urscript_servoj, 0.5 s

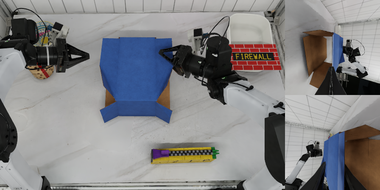R joints 16 101 58 20 -39 63, 430 -68 170, 51 81 -30, 3 -36 -93, 39. L joints 5 110 84 -41 67 -19, 424 186 177, 22 -91 -36, 0 -36 93, 0. Camera -7 6 846, 40 0 -91, -1 -100 0
servoj([0.2866, 1.7615, 1.0122, 0.3556, -0.6845, 1.0915]) # right
rq_move(149) # right
servoj([0.0956, 1.9219, 1.4727, -0.7200, 1.1779, -0.3389]) # left
rq_move(255) # left

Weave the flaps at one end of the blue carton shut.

servoj([0.2949, 1.7983, 1.0086, 0.3729, -0.6593, 1.0966]) # right
rq_move(146) # right
